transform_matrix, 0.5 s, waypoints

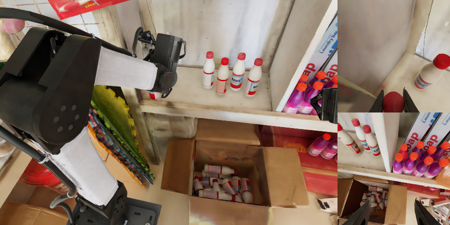R 295 -225 684, 74 14 -66, 18 -98 -1, 60. L 429 246 629, 72 53 -46, 58 -81 -2, 24. Camera -75 20 1043, 61 22 -76, 23 -97 -10
right matrix: 0.646 0.184 0.741 0.295 0.116 -0.983 0.142 -0.225 0.754 -0.006 -0.656 0.684; gripper: 0.060
left matrix: 0.384 0.583 0.716 0.429 0.250 -0.812 0.527 0.246 0.889 -0.023 -0.457 0.629; gripper: 0.024

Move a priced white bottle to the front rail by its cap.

right matrix: 0.647 0.185 0.739 0.295 0.117 -0.983 0.143 -0.225 0.753 -0.007 -0.658 0.684
left matrix: 0.364 0.587 0.723 0.430 0.252 -0.809 0.531 0.245 0.897 -0.010 -0.442 0.638; gripper: 0.014
